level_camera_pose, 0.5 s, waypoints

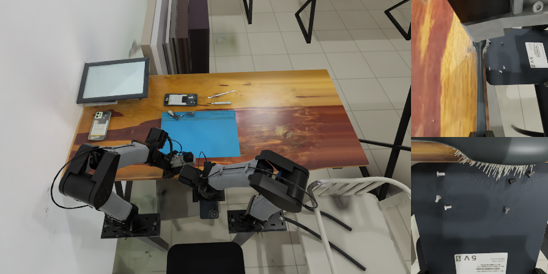R 4 895 275, 1 99 12, 100 -1 3, 73. L -86 855 359, 69 72 -6, -3 -6 -100, 8. Camera 890, -1 85 52, 100 1 0
R501724319501599512600499503073 L478714340569572494497494400008

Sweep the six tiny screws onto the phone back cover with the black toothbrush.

R501724318500599514600500503067 L468712346570572499499499400001
